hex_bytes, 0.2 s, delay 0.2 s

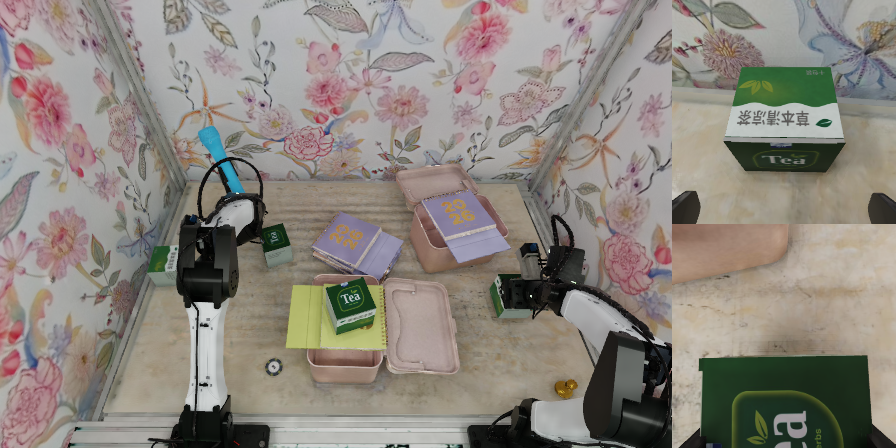R 440 810 445, 0 85 53, 100 -1 1, 67. L -365 805 553, -87 49 -9, -9 2 100, 92. Camera 886, 0 78 63, 100 0 0

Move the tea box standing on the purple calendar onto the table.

80080080080B80880B5037EC7F68088127F480B000
